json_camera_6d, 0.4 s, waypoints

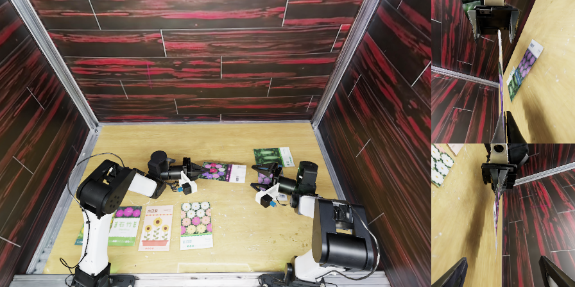R 142 120 843, -88 -23 41, -2 -86 -52, 81. L -35 108 895, 100 -4 8, 0 87 49, 4. Camera 883, -1 -63 -77
{"right": {"position": [0.142, 0.120, 0.843], "rotation": [-0.470, 0.464, -0.751, -0.021, -0.856, -0.516], "gripper": 0.081}, "left": {"position": [-0.035, 0.108, 0.895], "rotation": [0.088, 0.484, -0.871, -0.003, 0.874, 0.486], "gripper": 0.004}}

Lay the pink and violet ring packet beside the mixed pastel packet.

{"right": {"position": [0.139, 0.131, 0.836], "rotation": [-0.443, 0.452, -0.775, -0.013, -0.867, -0.498], "gripper": 0.081}, "left": {"position": [-0.036, 0.104, 0.895], "rotation": [0.072, 0.490, -0.869, 0.002, 0.871, 0.491], "gripper": 0.000}}
